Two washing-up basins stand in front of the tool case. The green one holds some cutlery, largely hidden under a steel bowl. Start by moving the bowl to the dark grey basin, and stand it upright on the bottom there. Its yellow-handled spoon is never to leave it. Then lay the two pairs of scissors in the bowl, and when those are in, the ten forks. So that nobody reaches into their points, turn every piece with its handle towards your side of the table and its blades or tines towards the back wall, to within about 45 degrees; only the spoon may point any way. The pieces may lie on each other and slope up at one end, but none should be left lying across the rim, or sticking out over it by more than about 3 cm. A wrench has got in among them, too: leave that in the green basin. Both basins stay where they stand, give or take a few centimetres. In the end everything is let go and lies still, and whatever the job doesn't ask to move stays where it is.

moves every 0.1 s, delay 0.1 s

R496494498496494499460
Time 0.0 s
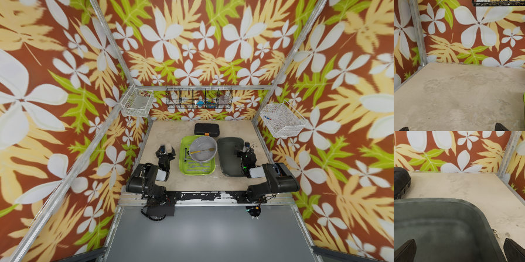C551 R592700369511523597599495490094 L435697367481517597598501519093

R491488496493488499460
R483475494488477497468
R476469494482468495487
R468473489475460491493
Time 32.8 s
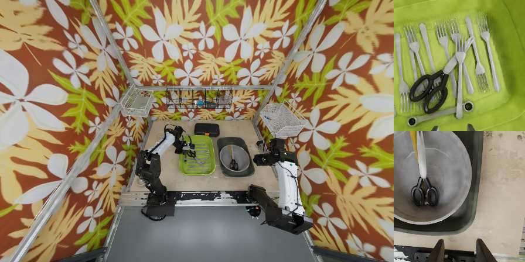C551 R598677326496594535600501508035 L478698353538593495477504403032

L499499491495501501500
L500500493496501501500
L501500496
L501500498
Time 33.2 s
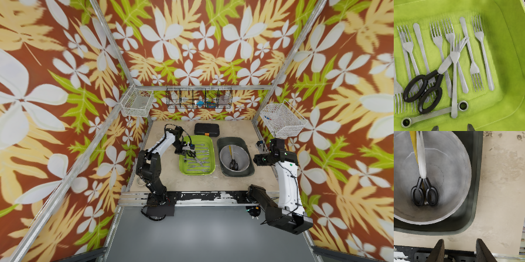C551 R598677326496594535600501508035 L477698351536593491476500403032

hold
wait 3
L506511502
L512522502
L520540503
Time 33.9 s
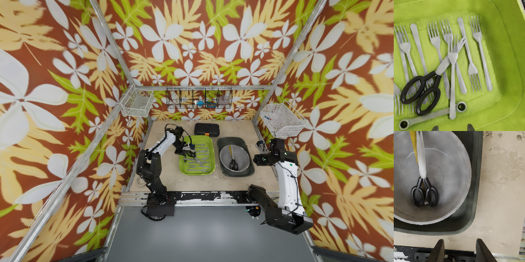C551 R598677326496594535600501508035 L478699351536593490475499403032

L523554501
L521552502
L518544504502497499500
L512530507504497498500
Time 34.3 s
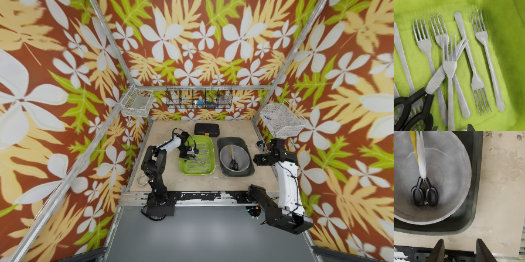C551 R598677326496594535600501508035 L485713349535593486472496404032

L509522506504497498500
L505518504503497499500
L504517501501497500500
L502516499
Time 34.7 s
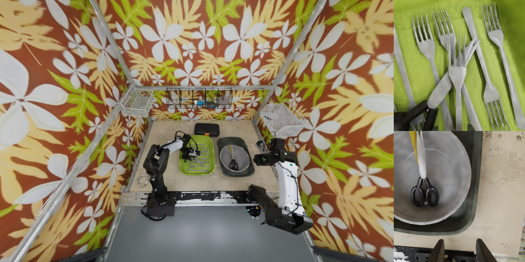C551 R598677327496593535600501508035 L488719350536593490473500404032

L500515497
L498512497
L498510498
L498509498
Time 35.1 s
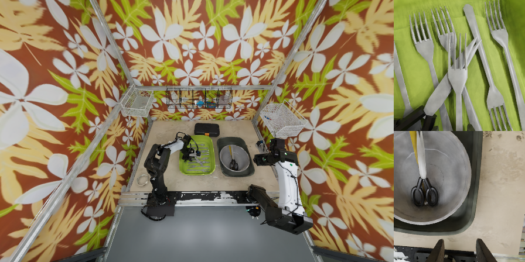C551 R598677327496593535600501508035 L488721350537592490473500404032

L498508498
L498508499
L498508499
L498507499
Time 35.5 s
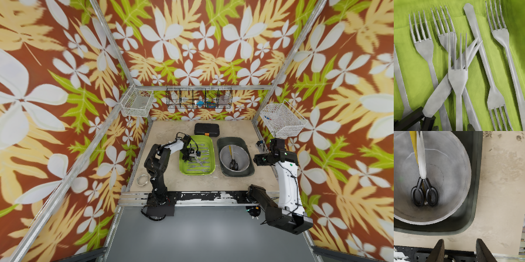C551 R598677327496593535600501508035 L488722350537592490474500403032

L498504499
L498502499
hold
hold
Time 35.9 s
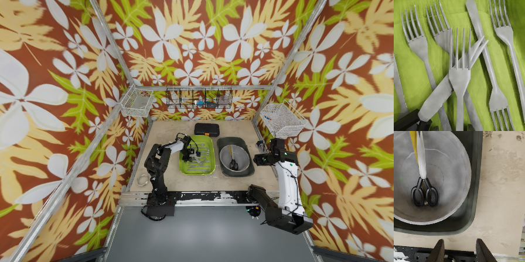C551 R598677327496593535600501508035 L488723350537593490475500403032

hold
hold
hold
L499500499500500500479
L499500499500500500479
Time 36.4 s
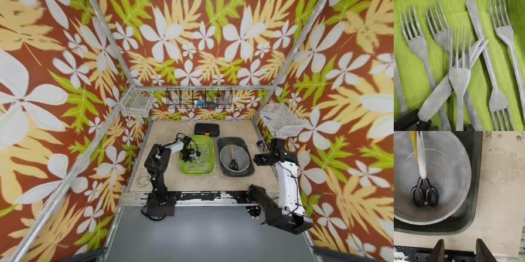C551 R598677327496593535600501508035 L488723350537593491475500403027

L499500498499500500488
L499500498499500500493
L499500498499500500493
L499500497499501500493
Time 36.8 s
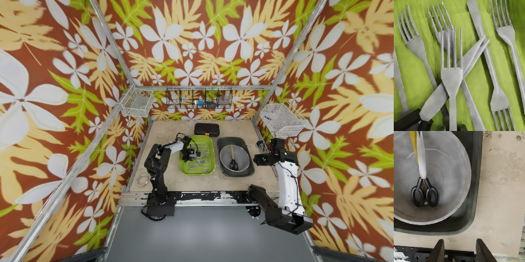C551 R598677327496593535600501508035 L488723350537593491475500403018

L499494498
L499488499
L496470500
L494454501
L491434506
L488422508503501498490
